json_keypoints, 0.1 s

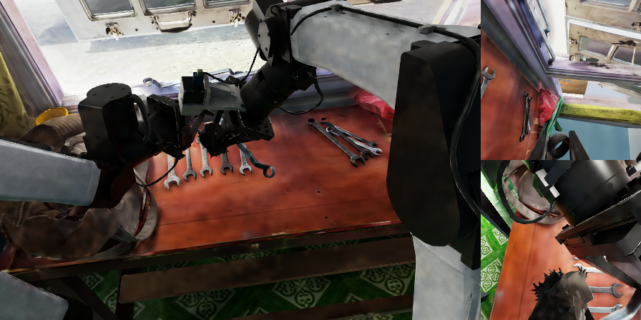R 321 75 166, -11 65 -75, 92 36 18, 23. L 395 125 164, 88 -44 -20, 20 -5 98, 20. Camera -63 -49 558, 65 15 -75, 16 -99 -6
{"right": {"points": [334.1, -3.0, 256.0, 301.5, 67.4, 161.9, 341.1, 82.9, 169.7]}, "left": {"points": [289.5, 178.3, 188.2, 398.5, 124.4, 183.9, 390.6, 126.4, 144.5]}}

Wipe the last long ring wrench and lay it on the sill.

{"right": {"points": [307.2, -37.9, 253.0, 286.8, 34.1, 158.6, 305.2, 41.1, 162.1]}, "left": {"points": [289.3, 180.9, 187.6, 397.5, 129.7, 173.9, 393.7, 130.7, 154.3]}}
